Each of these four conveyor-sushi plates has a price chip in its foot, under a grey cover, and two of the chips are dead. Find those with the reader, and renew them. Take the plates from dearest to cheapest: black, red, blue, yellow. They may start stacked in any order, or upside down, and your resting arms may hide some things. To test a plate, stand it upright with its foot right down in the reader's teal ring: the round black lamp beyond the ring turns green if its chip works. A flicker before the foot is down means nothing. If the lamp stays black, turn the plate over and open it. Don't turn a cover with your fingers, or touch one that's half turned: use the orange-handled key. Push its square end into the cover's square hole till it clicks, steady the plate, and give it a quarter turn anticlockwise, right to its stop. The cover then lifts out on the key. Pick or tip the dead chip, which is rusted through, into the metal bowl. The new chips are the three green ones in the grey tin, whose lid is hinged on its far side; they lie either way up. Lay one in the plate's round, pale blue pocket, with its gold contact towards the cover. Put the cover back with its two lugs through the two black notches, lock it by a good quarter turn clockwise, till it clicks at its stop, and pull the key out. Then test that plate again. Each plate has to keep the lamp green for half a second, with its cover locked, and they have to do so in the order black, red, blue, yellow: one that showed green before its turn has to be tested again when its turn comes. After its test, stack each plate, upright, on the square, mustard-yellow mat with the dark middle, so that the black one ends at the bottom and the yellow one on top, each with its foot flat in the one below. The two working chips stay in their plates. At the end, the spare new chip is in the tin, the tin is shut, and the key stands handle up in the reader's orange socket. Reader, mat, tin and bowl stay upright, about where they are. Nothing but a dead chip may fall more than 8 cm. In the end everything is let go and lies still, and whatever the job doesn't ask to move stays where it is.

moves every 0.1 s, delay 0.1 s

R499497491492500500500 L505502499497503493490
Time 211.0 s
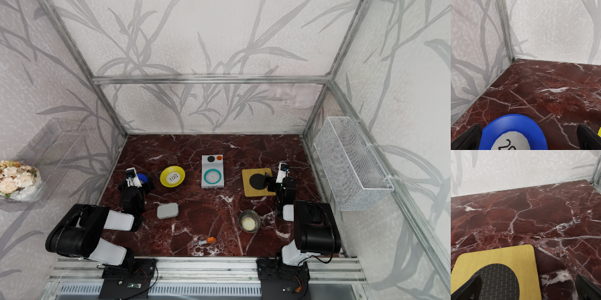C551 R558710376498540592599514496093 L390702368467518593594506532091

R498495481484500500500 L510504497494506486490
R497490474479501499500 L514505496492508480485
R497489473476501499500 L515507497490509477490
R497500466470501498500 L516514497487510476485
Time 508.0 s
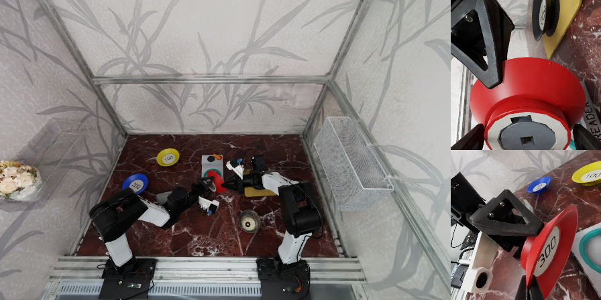C551 R491697354405532496511545589004 L481703360569521569486598485089

R497497513525499487497
R497496514528499486497 L493499489
R498496513529499486497 L483496480
R498495515530499485497 L476494473
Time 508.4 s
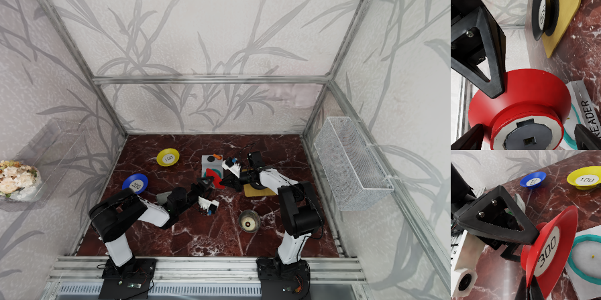C551 R488697356410543500511525596003 L478703357569522569485598484089

R500496519530500484497 L475492472
R502499522530500483497 L470494483497496502500
R502501522530500483497 L464499492492492505500
R503505521529500483497 L456503500488487508500
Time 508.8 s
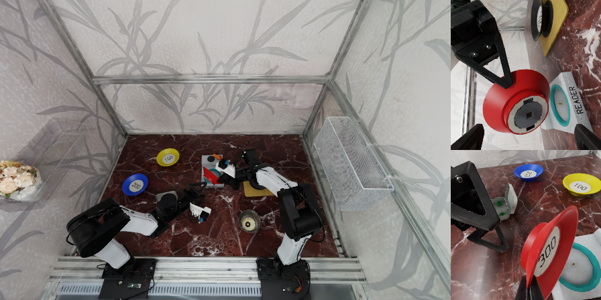C551 R486698359416554507509501600003 L470698351568522570485597483089

R503507522529500484497 L450510502484484511500
R504504521524501487497 L461521500484487511500
R505503522525501487497 L459527498481486512500
R504504522527501486497 L456528499480485513500
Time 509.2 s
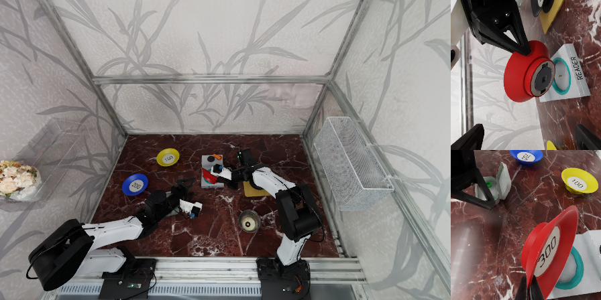C551 R485702361423562514505483598003 L458698352556536575480593470089

R504501519523501489497 L464519500485487510500
R505501518523501489497 L464510501486487508500
R507502517523501487497 L461510501484487507500
R508502516521501488497 L461508501486488506500
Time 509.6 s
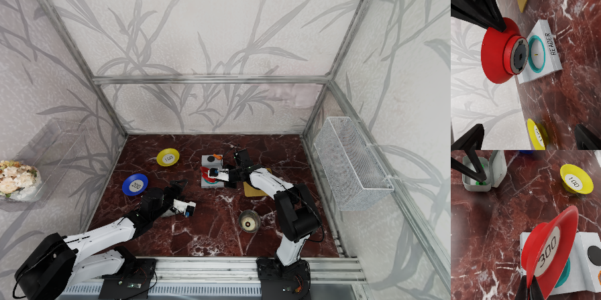C551 R484703363427566521500470595003 L448701352544549576477587457089

R508503514523501487497 L459506500485487506500
R509503515524501486497 L459508498483487506500
R509501515522501488497 L466507498485489505500
R508499517523501488497 L464506497485489504500
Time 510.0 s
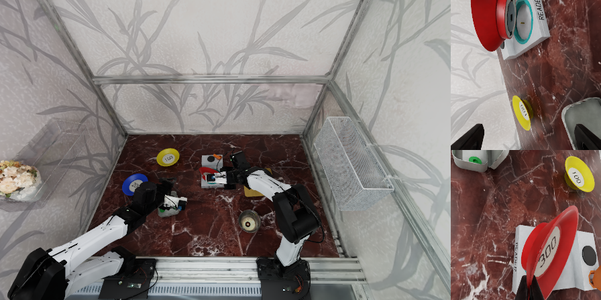C551 R484707363434570527491458590003 L434700354530560574479580444089

R508499518525501487497 L462507495484489505500
R508499517523502488497 L465505496486490504500
R508499517524501487497 L465503496485489503500
R508498519526501487497 L464505494483489502500
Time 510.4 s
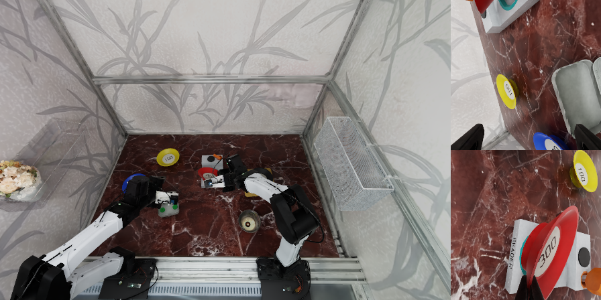C551 R483710364441573534483447583003 L423701354518570569484571432089

R509496519523502489497 L472505495485491502500
R509496518523502490497 L474507495485493502500
R509495519522503490497 L477508493485494501500
R509495519521503491497 L474506495486493501500
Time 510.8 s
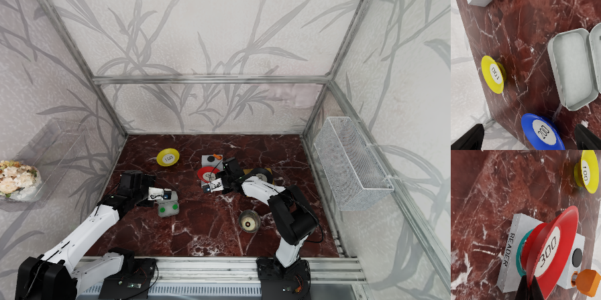C551 R483712365447573543473437573003 L411701354507580560492560421089

R508494518519503492497 L479504496489494501500
R508495518519503493497 L484505496490496501500
R509496517517504493497 L488505496491497500500
R509497516516504493497 L489504497492498500500
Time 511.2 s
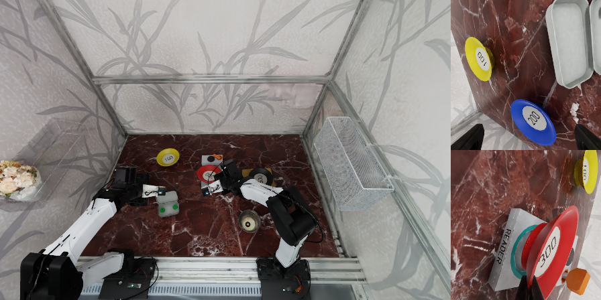C551 R483713367450571549468432566003 L406702354503584554496554416089

R509497516515504493497 L491503497494498500500
R509498515514504494497 L491502498494498500500
R509500514513504494497 L491502498494498500500
R509501513513504494497 L491502499495498500500
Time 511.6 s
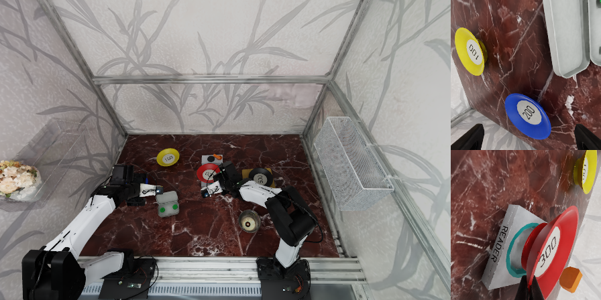C551 R483713368452569554464429560003 L402702353501587550499550413089

R509501513511504495497 L494502499496499500500
R509500513509505496497 L497503498497500499500
R509499513508505497497 L499502499
R509499512508505498497
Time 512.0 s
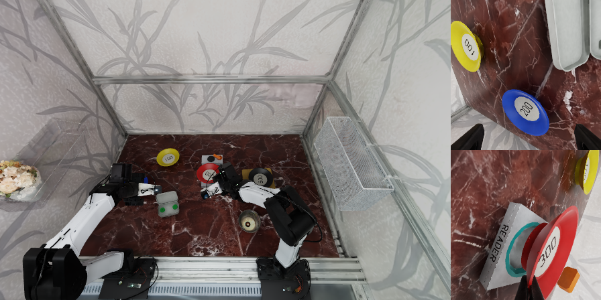C551 R483713368453569556462428558003 L401702353500587549500549413089

R509498512507505498497
R508499510506505498497
R506498509505504499497
R504498506503503500497
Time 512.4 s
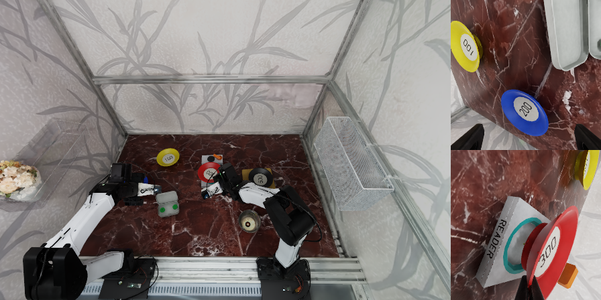C551 R484713370456567560462425555003 L401702353501588548500548412089

R503499503
R502500501
hold
hold
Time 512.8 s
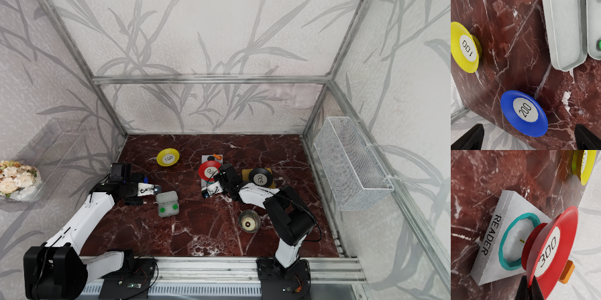C551 R485713371457566562463425554003 L401703353501588547500547412089

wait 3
R501504499
R503508499
R503512500500500499497
R504513501
R503510502
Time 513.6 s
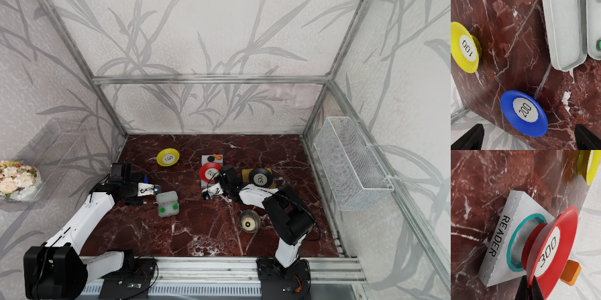C551 R486717369457567561462426555003 L401703353501588547500547412089

R502506503
R501504504
R501504505
R501505504
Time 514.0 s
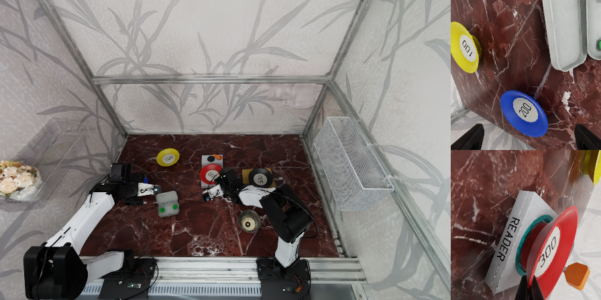C551 R486719369457567561462426555003 L401703353501588547500547412089

R502506503
R501507503
R501508502
R502507502
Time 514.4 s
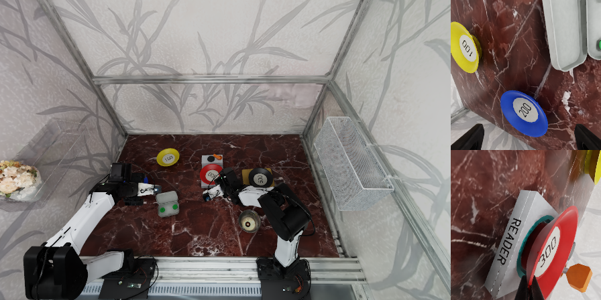C551 R485720370457566562463425554003 L401703353501588547500547412089

R502505501
R502504500500500499514
R502503501499499499506
R501503501499499499508
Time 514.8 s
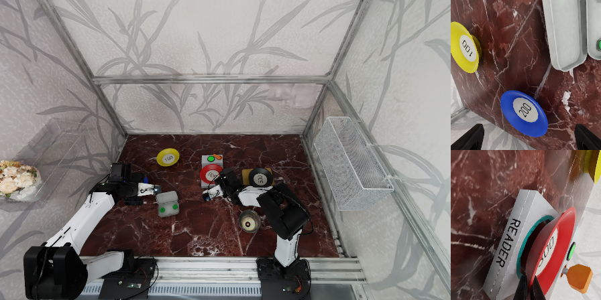C551 R485720371457565563463424553011 L401703353501588547500547412089

R501504500
R501504500
R501504500
R501504500
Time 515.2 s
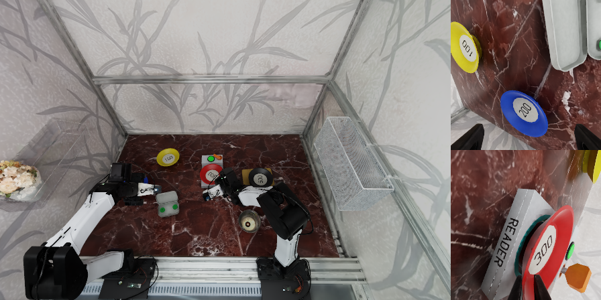C551 R485720371457565563463424553013 L401703353501588547500547412089

R501504500
R501503500
R500503500
R500502499
R500502499
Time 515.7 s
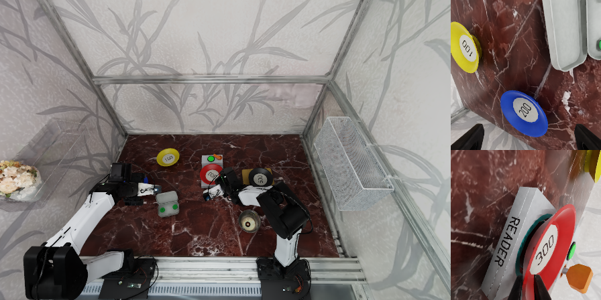C551 R485721371457565562462424554013 L401703353501588547500547412089

R500502498
hold
hold
hold
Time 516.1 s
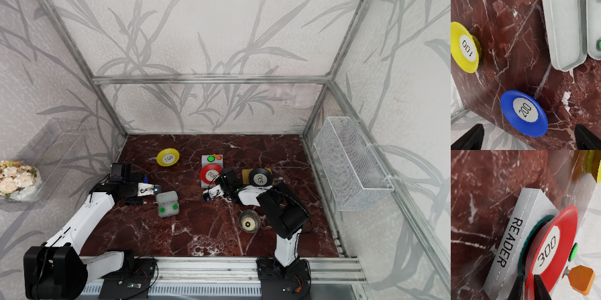C551 R486721371457566561462425554013 L401703353501588547500547412089

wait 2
R500500500500501501494
R500501499500501501494
R500501499500501501490
R500501499500501501495
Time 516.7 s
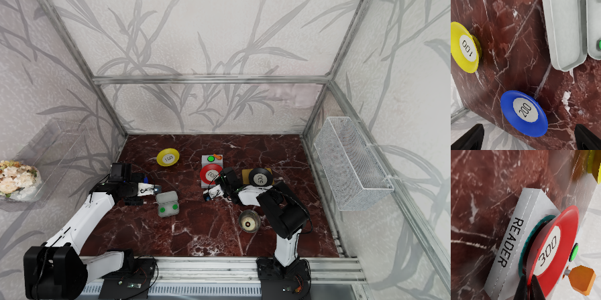C551 R486721371457566561462425554004 L401703353501588547500547412089

hold
hold
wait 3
R500496503
R498491505
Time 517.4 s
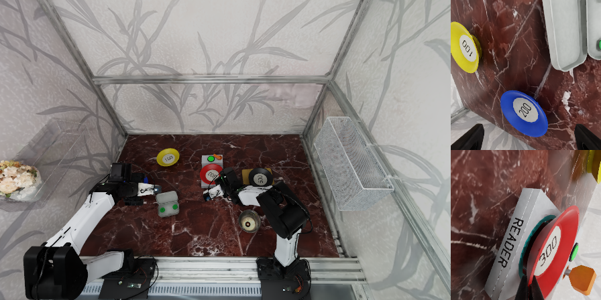C551 R486721371457566561463425555003 L401703353501588547500547412089

R497486506
R496481506
R497474505
R498468504
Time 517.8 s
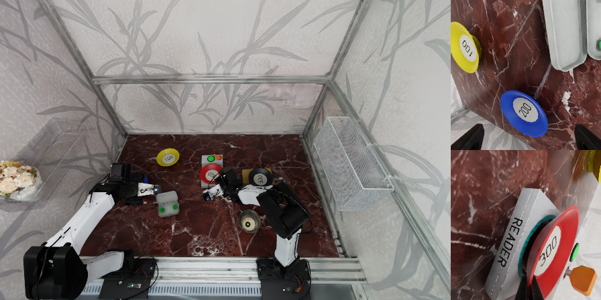C551 R486721371458568560462427557003 L401703353501588547500547412089

R499460502
R500453501504499501497
R499457503505499502497
R498465504505499502497
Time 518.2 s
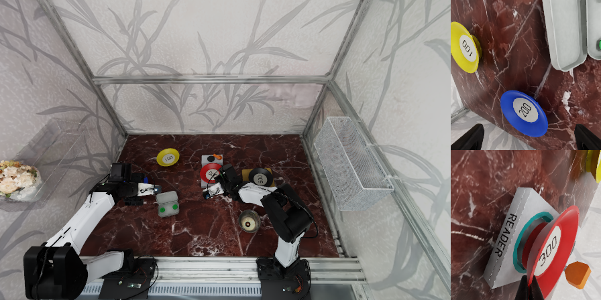C551 R486715370458569559462427557003 L401703353501588547500547412089

R497475504504499501497
R497479504503499501497
R497477505504499502497
R496476506505499502497
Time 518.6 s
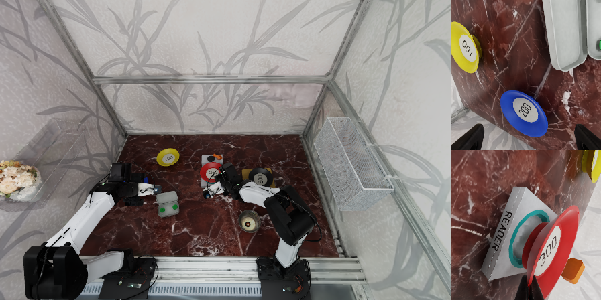C551 R486714370459570558461429558003 L401703353501588547500547412089

R496477506505499502497
R497483504504499502497
R499491502
hold
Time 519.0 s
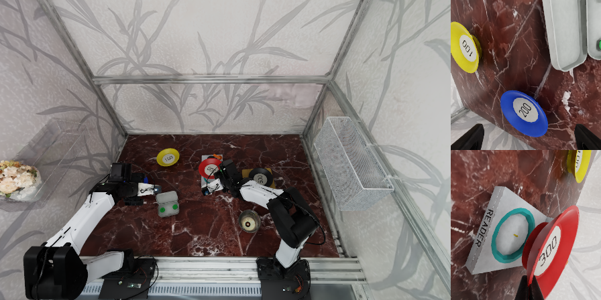C551 R485708372457566561463425555003 L401703353501588547500547412089

R500502499
R500503499
R500502499
R500502499
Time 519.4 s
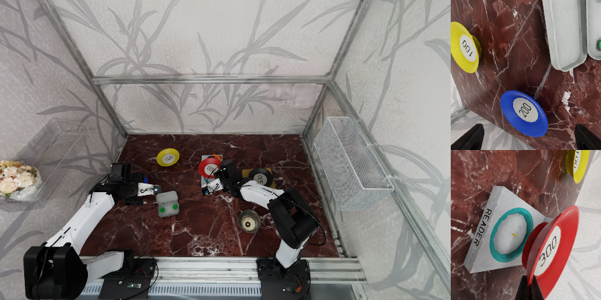C551 R485708371457566561463425555003 L401703353501588547500547412089

R500502499
R500502499
R500503499
R500502499
R500502499
R500502499
R500502500
R500502500
R500502499
R501502500
R501502500
R514499498500504499497
R527495497500507499497
R541492496500511499497
R548486498501514500497
R550485498501515500497
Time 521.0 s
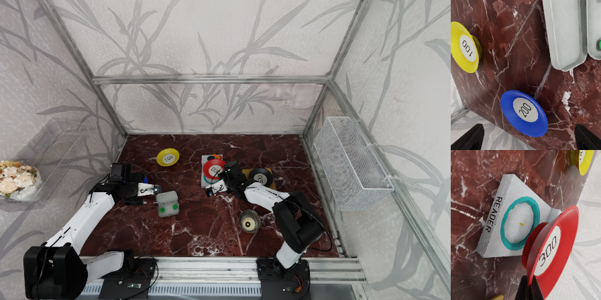C551 R494706370461566563466425557003 L401703353501588547500547412089

R536492498500512499497
R536497497499512499497
R540500496499512499497
R549501494498513499497
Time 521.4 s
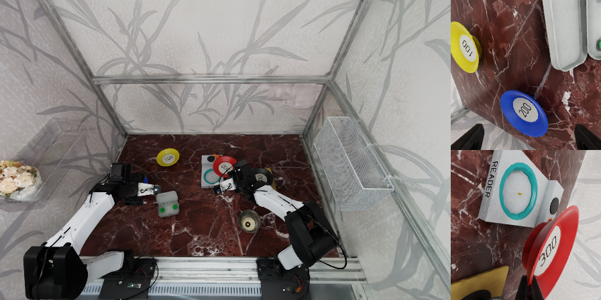C551 R507704369469566568473425560003 L401703353501588547500547412089

R538498496499510499497
R536499496500510499497
R538504495500510499497
R546508493499512499497
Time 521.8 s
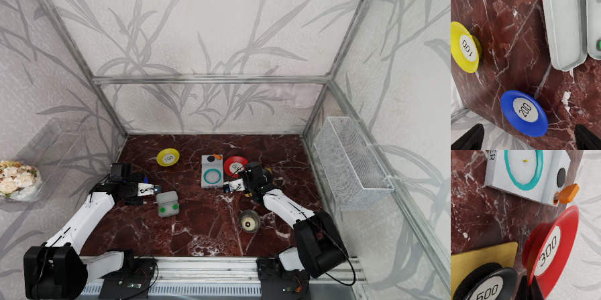C551 R519704368476566571479425563003 L401703353501588547500547412089

R536504496500510499497
R532503497500509499497
R530505497500508499497
R532507496500509499497
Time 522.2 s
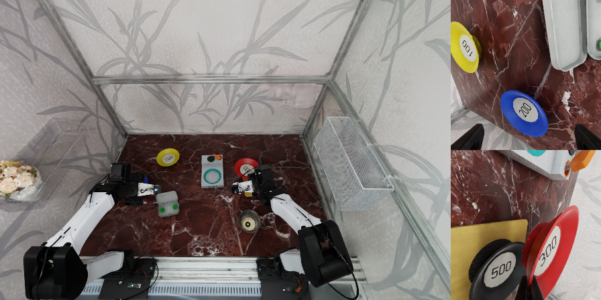C551 R529705367483567572485426565003 L401703353501588547500547412089

R529506496500508499497
R521503498501505499497
R517500499502504499497
R514500500502504499497
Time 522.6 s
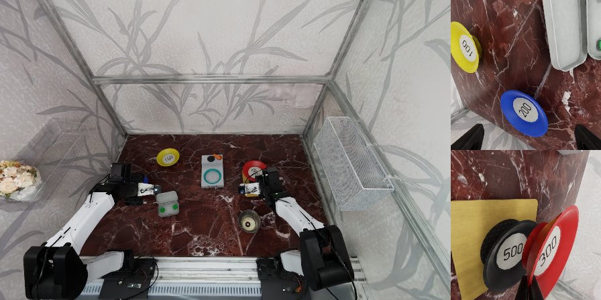C551 R537708365489568572489427567003 L401703353501588547500547412089

R512500500502503500497
R511499501503503500497
R511499501503503500497
R510498501503502500497
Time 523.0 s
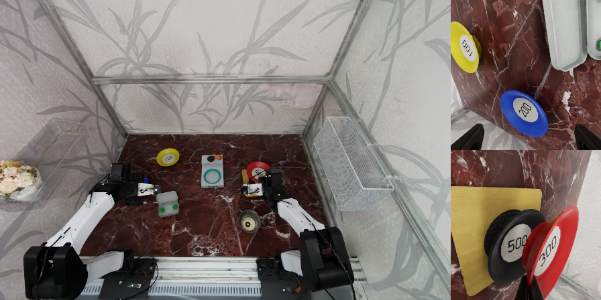C551 R540709365492569572491427568003 L401703353501588547500547412089

R510498501503502500497
R507497502503502500497
R504497502
R502496502
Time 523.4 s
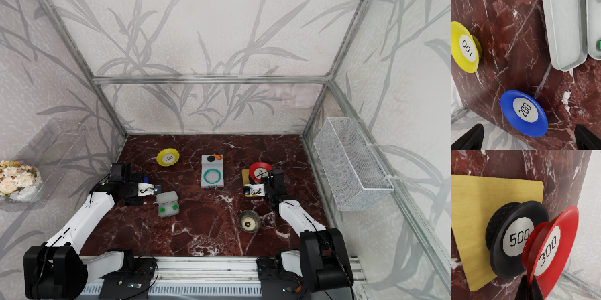C551 R542709365493568573493427568003 L401703353501588547500547412089

R501496502
R501497501
R502497501
R502497501
R501498501
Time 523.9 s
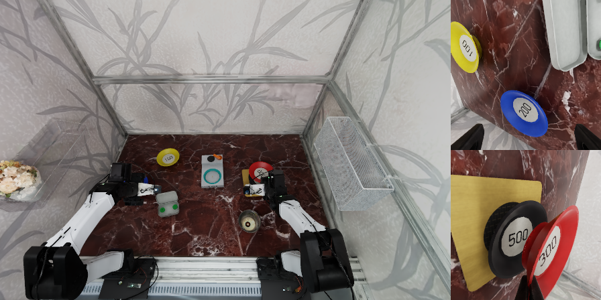C551 R542709365493567574493426567003 L401703353501588547500547412089

R501499501
hold
hold
hold
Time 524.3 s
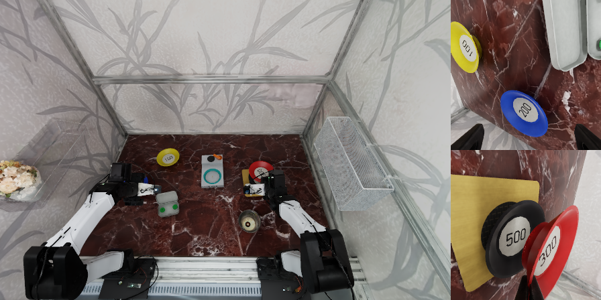C551 R542708365493566574493425566003 L401703353501588547500547412089

R502505499 L491506498504499499481
R502509499 L482511496508499498481
R502513498 L475518492512500497469
R501514498 L476519491514503497479
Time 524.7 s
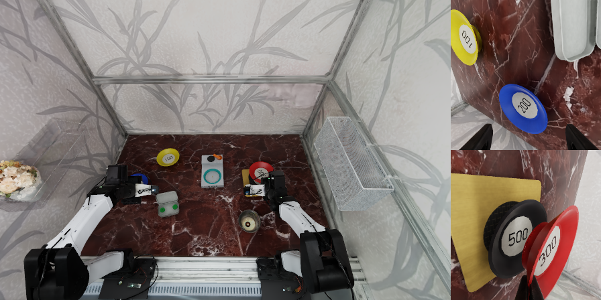C551 R543710364493566575493425566003 L393707350499585552506552415056

R501515499 L477516495518505498464
R501516500 L477514498520507500474
R501514501 L478513500522507503486
R501512502 L479511501523508505500
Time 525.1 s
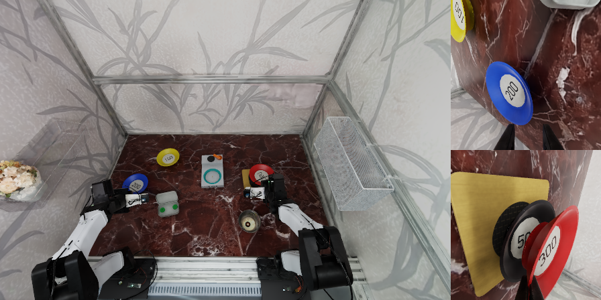C551 R543714363493566574493425566003 L383714347498578563509562422026

R500510502 L490503505519509505500
R500510502 L499495508514509504500
R500511501 L506490510510509503500
R500512501 L508496506505507502500
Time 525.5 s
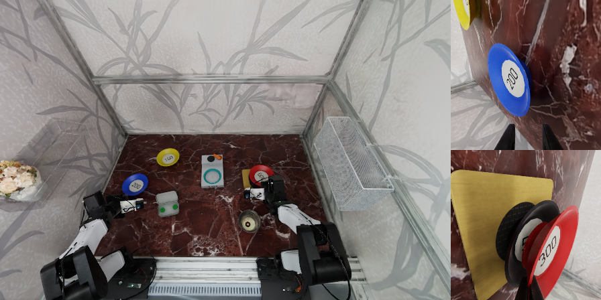C551 R543716364493566575493425565003 L379714348498568573504573432025

R500512501 L508501501503505500500
R500512501 L508503500501504500500
R500509501 L506504498500503499500
R500507501 L505503498
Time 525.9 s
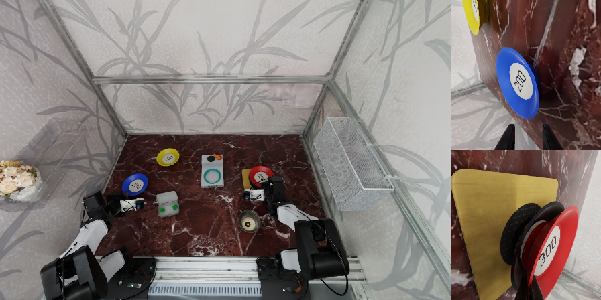C551 R543718364493566575493425565003 L380714348499567575502575433025

R499505501 L503502499
R499505500 L502501499
R499504500498499500514
R499503501498499500509
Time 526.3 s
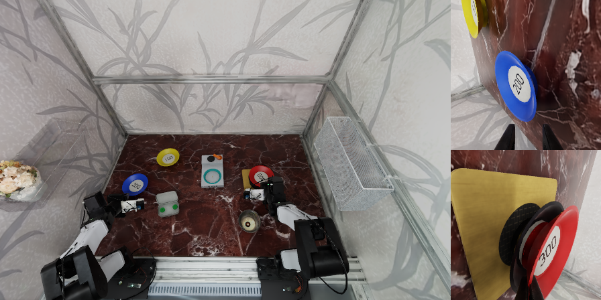C551 R543718364493565576493424565005 L381715348500567575502574433025

R499502501498499500506
R499503500
R500500496
R500497492
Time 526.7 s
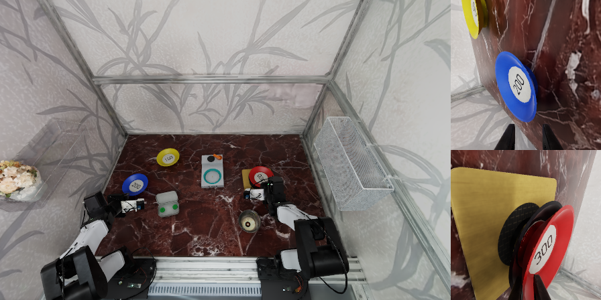C551 R543718364493565576493424564012 L381714348500567575501575433025

R500493488
R500493484497499500500
R500496481495499500500
R501500478493499499500
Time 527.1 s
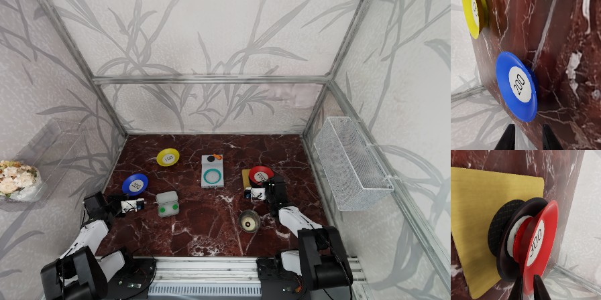C551 R544710363493561579494420560012 L381714348500567575501575433025

R501498475492499499500
R501495473491499499500
R507498475484502499500
R513501478477504498500
